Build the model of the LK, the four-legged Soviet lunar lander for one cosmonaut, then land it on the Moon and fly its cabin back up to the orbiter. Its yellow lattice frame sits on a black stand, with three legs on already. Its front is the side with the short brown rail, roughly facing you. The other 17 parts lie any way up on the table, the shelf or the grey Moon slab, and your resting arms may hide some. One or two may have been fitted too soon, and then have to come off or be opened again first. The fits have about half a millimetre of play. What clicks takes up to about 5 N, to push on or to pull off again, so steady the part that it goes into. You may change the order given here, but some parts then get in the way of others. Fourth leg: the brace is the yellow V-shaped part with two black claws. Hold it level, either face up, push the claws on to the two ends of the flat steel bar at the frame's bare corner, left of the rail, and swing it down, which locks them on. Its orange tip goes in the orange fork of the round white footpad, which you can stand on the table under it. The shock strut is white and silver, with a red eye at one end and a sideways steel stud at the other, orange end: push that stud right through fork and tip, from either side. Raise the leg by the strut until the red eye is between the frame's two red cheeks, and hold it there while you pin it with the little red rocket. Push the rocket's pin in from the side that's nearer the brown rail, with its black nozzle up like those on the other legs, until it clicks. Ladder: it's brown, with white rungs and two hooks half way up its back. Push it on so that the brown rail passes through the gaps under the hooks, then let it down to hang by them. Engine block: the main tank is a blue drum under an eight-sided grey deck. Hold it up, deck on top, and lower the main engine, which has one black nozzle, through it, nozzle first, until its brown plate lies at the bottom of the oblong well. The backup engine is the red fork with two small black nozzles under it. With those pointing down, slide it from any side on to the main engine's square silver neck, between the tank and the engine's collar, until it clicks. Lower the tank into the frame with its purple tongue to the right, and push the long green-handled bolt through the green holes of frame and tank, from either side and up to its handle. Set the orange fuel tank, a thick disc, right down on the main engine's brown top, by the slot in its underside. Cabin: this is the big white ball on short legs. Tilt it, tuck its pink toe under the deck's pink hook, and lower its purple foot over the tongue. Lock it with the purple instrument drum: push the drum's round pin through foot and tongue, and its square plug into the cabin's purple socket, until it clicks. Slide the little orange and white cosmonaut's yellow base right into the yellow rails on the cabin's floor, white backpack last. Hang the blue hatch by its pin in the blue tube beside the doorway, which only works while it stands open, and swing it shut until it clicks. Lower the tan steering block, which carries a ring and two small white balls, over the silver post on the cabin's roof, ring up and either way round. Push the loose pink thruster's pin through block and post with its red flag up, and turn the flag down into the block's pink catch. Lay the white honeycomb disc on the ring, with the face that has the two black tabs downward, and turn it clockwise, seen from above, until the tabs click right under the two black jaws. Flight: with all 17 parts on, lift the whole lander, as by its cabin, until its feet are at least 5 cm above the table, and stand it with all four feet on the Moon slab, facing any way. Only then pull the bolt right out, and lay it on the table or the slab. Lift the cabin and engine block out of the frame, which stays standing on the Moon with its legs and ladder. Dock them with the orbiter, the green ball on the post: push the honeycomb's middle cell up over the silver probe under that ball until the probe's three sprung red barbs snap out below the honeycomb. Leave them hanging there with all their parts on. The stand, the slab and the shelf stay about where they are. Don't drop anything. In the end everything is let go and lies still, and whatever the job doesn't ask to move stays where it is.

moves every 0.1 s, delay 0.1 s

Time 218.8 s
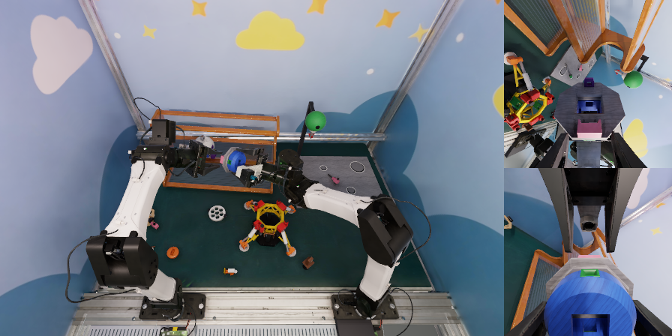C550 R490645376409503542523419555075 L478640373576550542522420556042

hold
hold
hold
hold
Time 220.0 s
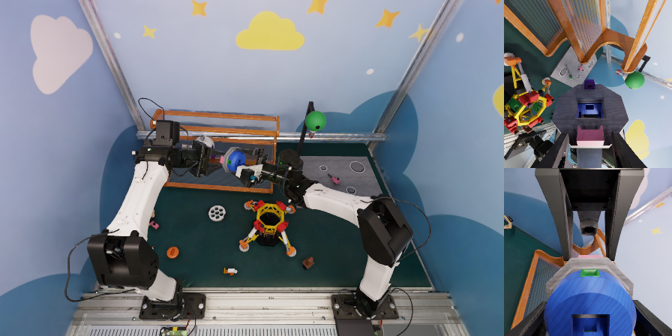C550 R490645376409503542523419555075 L480641373576550542522420556042

L501501502
hold
hold
hold
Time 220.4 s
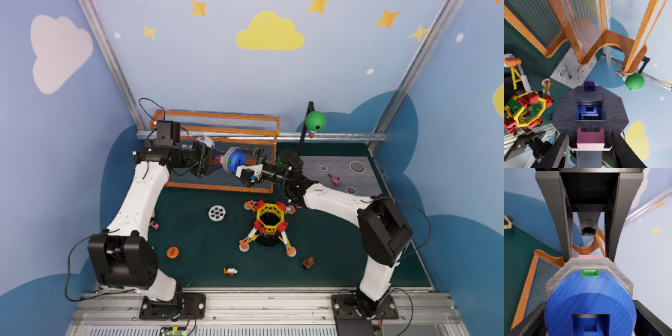C550 R490645376409503542523419555075 L480641374575550542522420556042

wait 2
L500500501500500500467
L500500501500500500467
L500500499500500500482
L500499499500500500487
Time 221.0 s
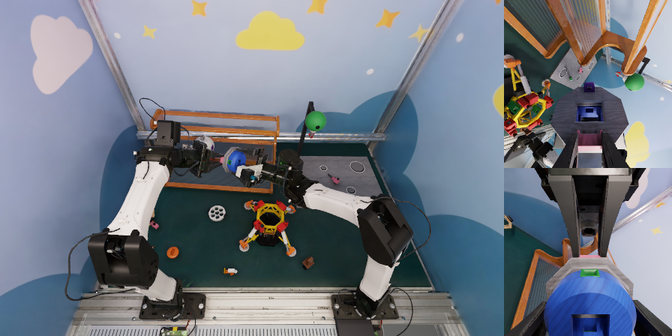C550 R490645376409503542523419555075 L480642374575550542522420556024

L500499499500500500487
L500500499500500500487
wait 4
R500499499500500500519
R500499499500500500519
R500499499500500500515
